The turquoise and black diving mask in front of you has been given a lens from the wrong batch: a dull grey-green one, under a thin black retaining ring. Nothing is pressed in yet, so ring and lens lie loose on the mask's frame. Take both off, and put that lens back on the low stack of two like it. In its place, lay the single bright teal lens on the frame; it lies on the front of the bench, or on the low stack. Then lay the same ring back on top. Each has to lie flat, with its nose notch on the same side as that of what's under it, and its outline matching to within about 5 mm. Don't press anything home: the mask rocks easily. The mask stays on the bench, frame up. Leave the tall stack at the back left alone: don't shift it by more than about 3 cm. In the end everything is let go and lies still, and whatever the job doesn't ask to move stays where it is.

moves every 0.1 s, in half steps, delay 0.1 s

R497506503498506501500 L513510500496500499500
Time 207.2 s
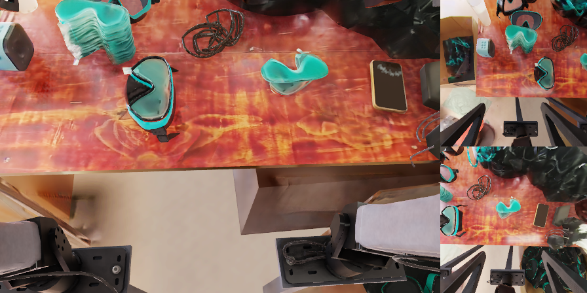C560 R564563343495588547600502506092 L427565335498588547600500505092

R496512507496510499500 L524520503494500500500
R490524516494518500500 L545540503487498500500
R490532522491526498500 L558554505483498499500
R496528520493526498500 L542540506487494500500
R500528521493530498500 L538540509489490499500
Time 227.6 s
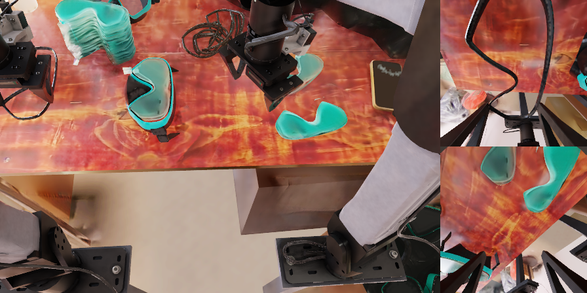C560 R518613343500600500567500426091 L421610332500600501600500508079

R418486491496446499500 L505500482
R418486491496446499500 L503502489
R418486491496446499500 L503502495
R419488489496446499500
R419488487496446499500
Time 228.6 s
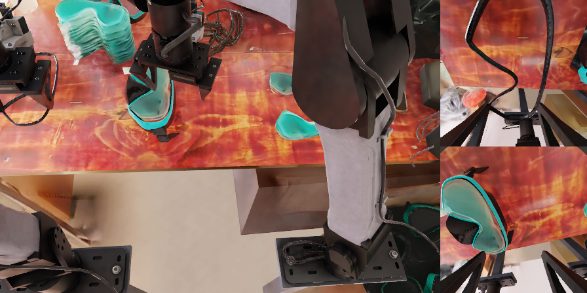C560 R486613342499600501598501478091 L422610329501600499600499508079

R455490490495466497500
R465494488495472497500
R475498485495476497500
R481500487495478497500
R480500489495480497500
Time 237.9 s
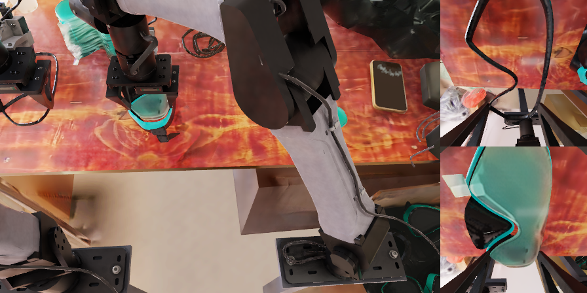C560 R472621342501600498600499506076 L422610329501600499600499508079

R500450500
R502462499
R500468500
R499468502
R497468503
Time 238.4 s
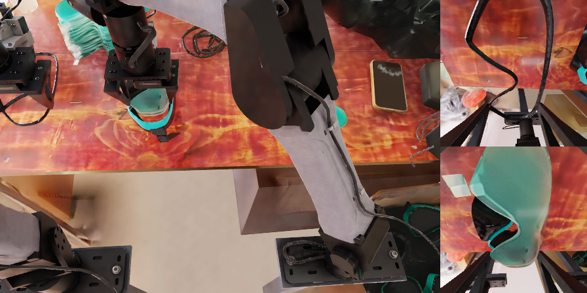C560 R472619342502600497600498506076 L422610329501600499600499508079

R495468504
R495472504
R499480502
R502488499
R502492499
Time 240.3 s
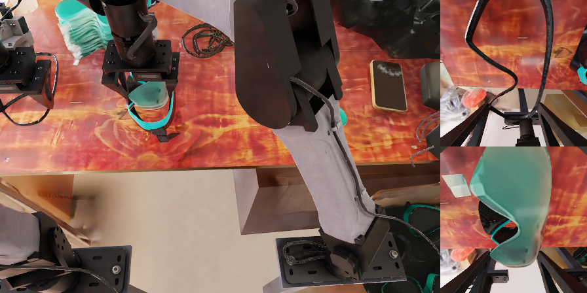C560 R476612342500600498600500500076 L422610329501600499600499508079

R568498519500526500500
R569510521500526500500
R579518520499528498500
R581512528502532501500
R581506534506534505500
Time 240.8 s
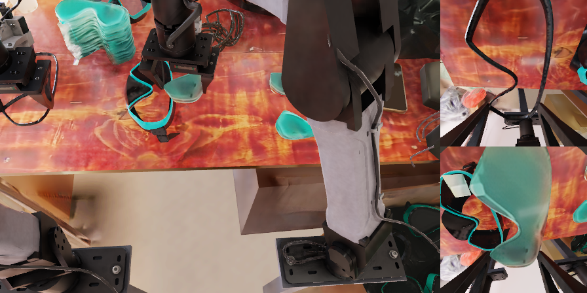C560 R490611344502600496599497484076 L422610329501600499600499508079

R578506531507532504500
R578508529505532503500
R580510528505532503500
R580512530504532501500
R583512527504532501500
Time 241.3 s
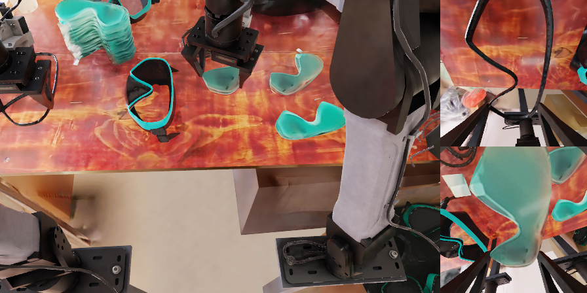C560 R510610349500600497592498460074 L422610329501600499600499508079

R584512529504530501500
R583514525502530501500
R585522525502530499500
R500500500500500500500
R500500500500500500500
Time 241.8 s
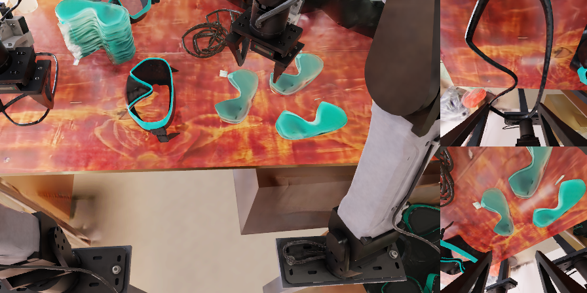C560 R526610354499600498582499443071 L422610329501600499600499508079

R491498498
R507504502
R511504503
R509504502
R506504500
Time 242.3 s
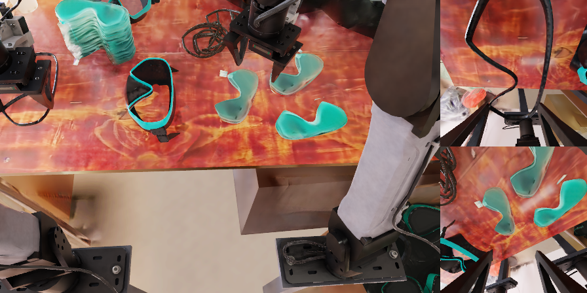C560 R523609353499600499584500445071 L422610329501600499600499508079

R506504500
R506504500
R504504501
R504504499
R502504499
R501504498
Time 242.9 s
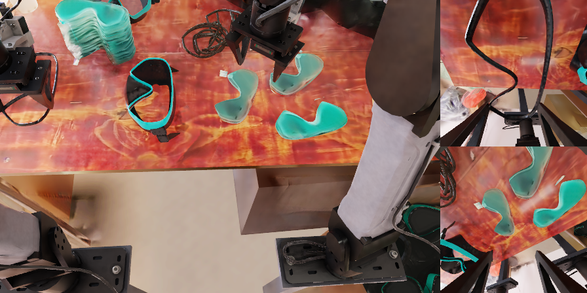C560 R523609354499600499583500445071 L422610329501600499600499508079

R501504498
R492508494499494498500
R484514490499490498500
R475530487499480498521
R468548485499474498521
R466568490502468499512
R470572499504468501500
R475572507507470502500
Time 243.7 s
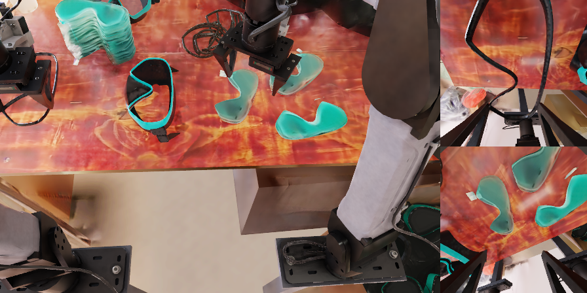C560 R520615349500600495588497453091 L422610329501600499600499508079

R479564513507478502500
R481558514507484502500
R483554513504488501500
R486552510502490499500
R486552508502492499500
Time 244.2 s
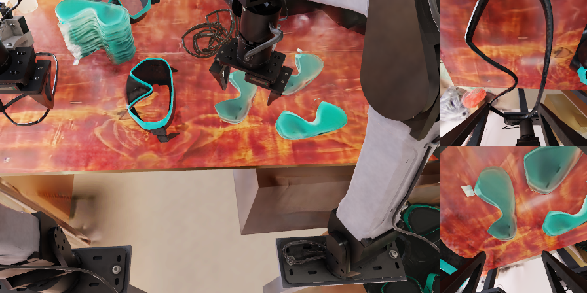C560 R519623350499600498592500460091 L422610329501600499600499508079

R489548503499492498500
R490546501499492498500
R490546503499492498500
R490548501499494498500
R490546501497494497500
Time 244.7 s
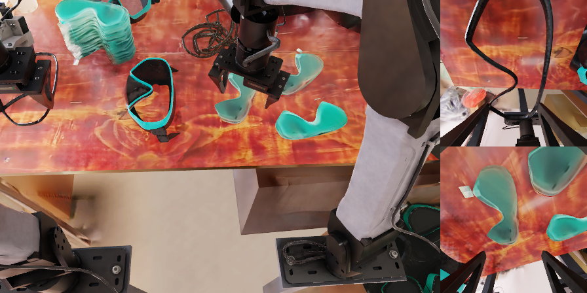C560 R518626350499600499592501460091 L422610329501600499600499508079

R492540500497494497500
R492536500499494498500
R492530500499494498500
R492530500499494498500
R492528500499494498500
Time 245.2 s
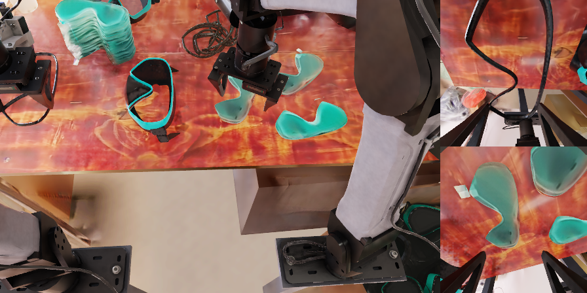C560 R518628350499600499592501460091 L422610329501600499600499508079

R492526500499494498500
R496524499497494497500
R498518499
R500508500
hold
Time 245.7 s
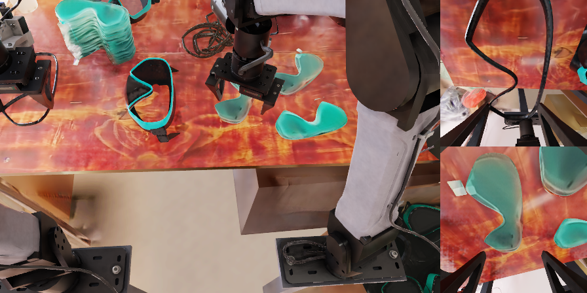C560 R517631350499600498593500463091 L422610329501600499600499508079

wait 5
R494510502500498500500
R487518504500496500500
R487518504
R486522508
R487520512
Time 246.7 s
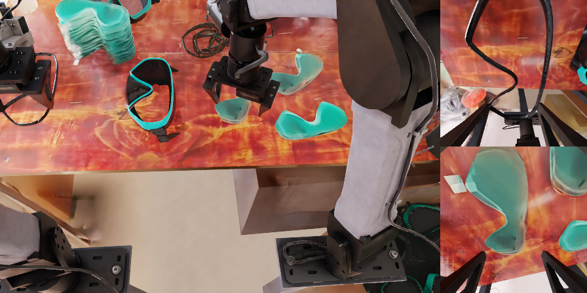C560 R515634350500600497594499465091 L422610329501600499600499508079

R487518512
R487516512
R488514514
R488514514
R489514514
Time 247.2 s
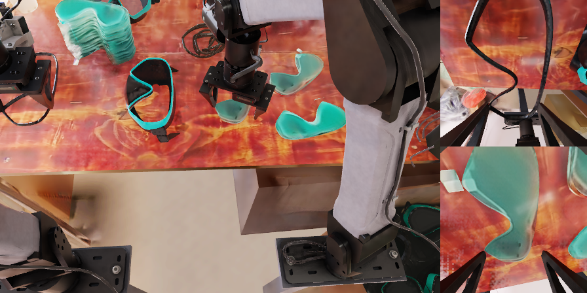C560 R514638351500600496594498466091 L422610329501600499600499508079

R491512513
R491510513
R491510511
R493510511
R493510511
R493510511
R493508511
R492508509
R494508508
R494508508
R494508508
R494508508
R496508507
R495508506
R495508506
R495508506
R495508506
R495508506
R495508506
R495502506
R496496507
R494494508
R492490509
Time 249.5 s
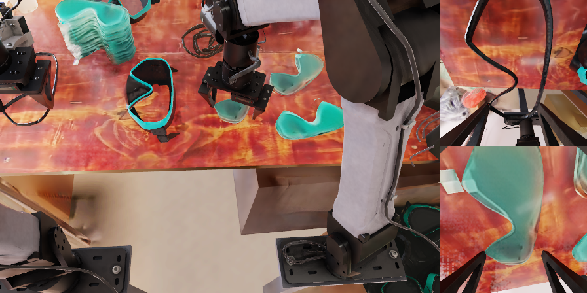C560 R513638352500600497594499466091 L422609329501600499600499508079

R492494509
R492492509
R495494506
R497498505
R499502502
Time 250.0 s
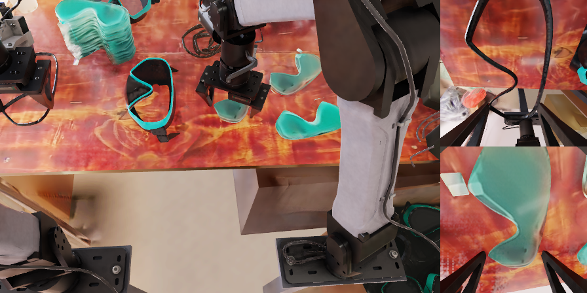C560 R512639353500600498594499466091 L422609329501600499600499508079

R499504502
R499504502
R499504502
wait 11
R500504500500502500495
R500504500500502500495
R502504499499502498490
R504502499498502499490
R504502499498502499490
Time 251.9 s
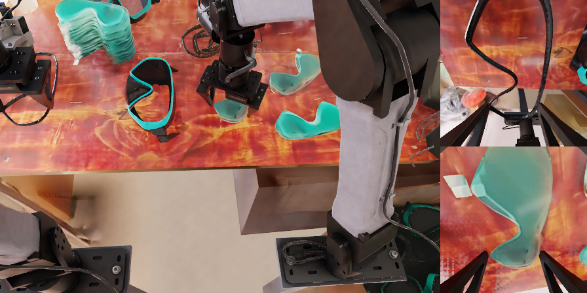C560 R512639353500600499594500466082 L422609329501600499600499508079

R503504497498500501490
R503504497498500501493
R503504497498500501494
R503502497498500501495
R503502497498500501505
R503502497
R503502497
R501498496
R501494496
R501484496
R501476498
R501462498
R501448496
R501440496
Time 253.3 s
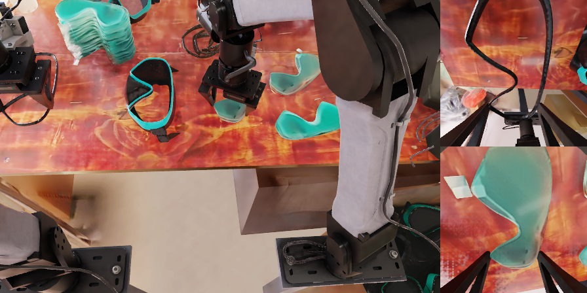C560 R512638353500600499594499465076 L422609329501600499600499508079

R501436496
R503444495
R505450494
R505454494
R503454495
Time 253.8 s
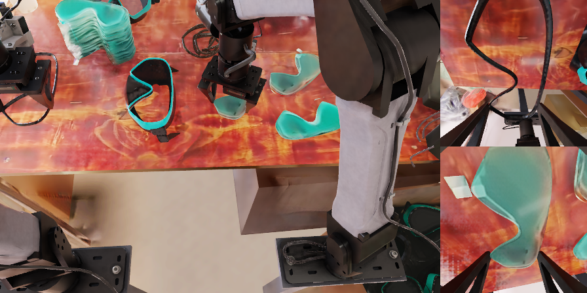C560 R512636353501600497594498465076 L422609329501600499600499508079

R501454496
R501454496
R501456498
R499462498
R498470501
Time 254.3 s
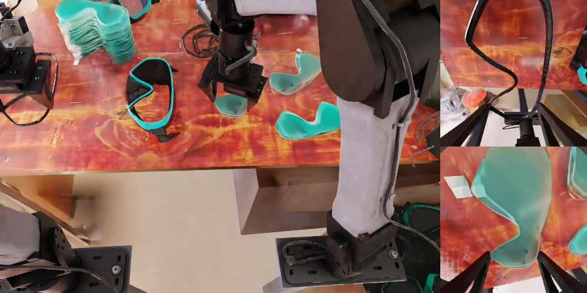C560 R512633353501600497594498465076 L422609329501600499600499508079

R498484501
hold
R499504498
R498504499
R498504499
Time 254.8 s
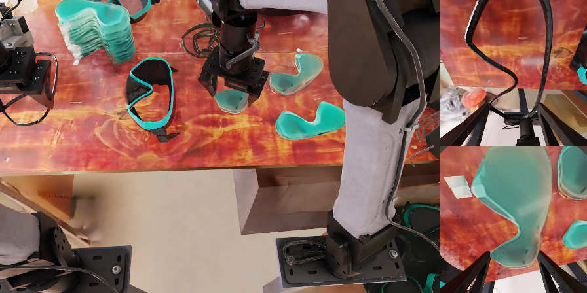C560 R512630353500600498594499465076 L422609329501600499600499508079

R498504499
R500504500
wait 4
R504494501500504500500
R511484503500510500500
R535480506500518500500
R557476510500526500500
R581476513502534499500
R590484508499538498500
R577496498497532497500
R572504495497530497500
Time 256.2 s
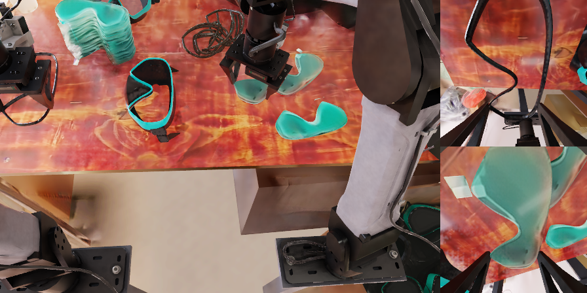C560 R525626358498600501585502447076 L422609329501600499600499508079

R567506494497528497500
R562502498497526497500
R551500501499522498500
R542502500499518498500
R535506498499514498500
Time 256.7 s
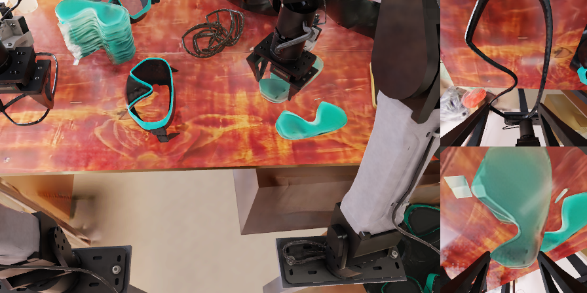C560 R536627358499600499576501435076 L422609329501600499600499508079

R533508498501514498500
R529508498501512498500
R523506501501512498500
R516504506504508499500
R514508506504510499500
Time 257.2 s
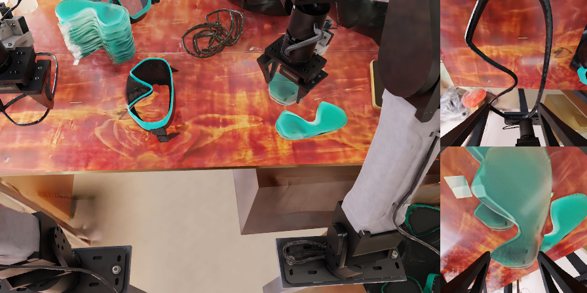C560 R540628357499600497572499431076 L422609329501600499600499508079

R514514506504510499500
R514518506504510499500
R510516505504508499500
R508512506504506499500
R506508505504506499500
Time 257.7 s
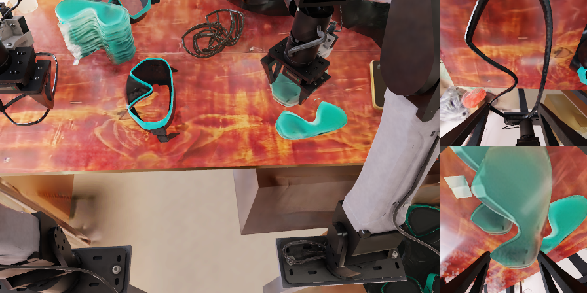C560 R542629358499600498570500429076 L422609329501600499600499508079

R506508505503504497500
R505508503
R505508503
R505506503
R505502503
